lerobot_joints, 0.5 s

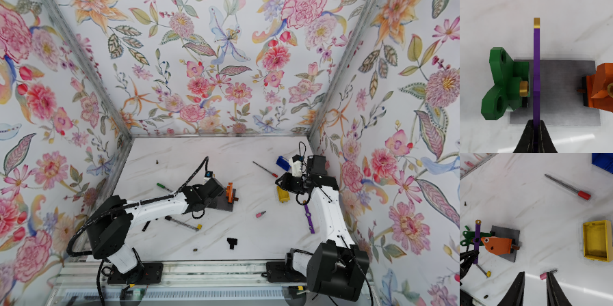R joints -12 71 57 -49 -32 5, 300 -277 190, 50 43 -75, -1 -86 -50, 24. L joints -53 98 63 -30 -23 -38, 289 32 93, 55 -8 -83, -16 -99 -1, 6. Camera -120 -61 901, 64 0 -77, -1 -100 0
{"right_j1.pos": -12.4, "right_j2.pos": 71.0, "right_j3.pos": 57.3, "right_j4.pos": -48.8, "right_j5.pos": -31.8, "right_j6.pos": 4.6, "right_grip.pos": 26, "left_j1.pos": -52.7, "left_j2.pos": 98.4, "left_j3.pos": 63.5, "left_j4.pos": -29.6, "left_j5.pos": -22.6, "left_j6.pos": -38.4, "left_grip.pos": 6}

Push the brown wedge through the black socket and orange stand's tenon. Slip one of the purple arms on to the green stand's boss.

{"right_j1.pos": -12.4, "right_j2.pos": 71.1, "right_j3.pos": 57.4, "right_j4.pos": -48.8, "right_j5.pos": -31.7, "right_j6.pos": 4.2, "right_grip.pos": 26, "left_j1.pos": -51.8, "left_j2.pos": 95.7, "left_j3.pos": 61.2, "left_j4.pos": -28.6, "left_j5.pos": -21.3, "left_j6.pos": -36.8, "left_grip.pos": 0}
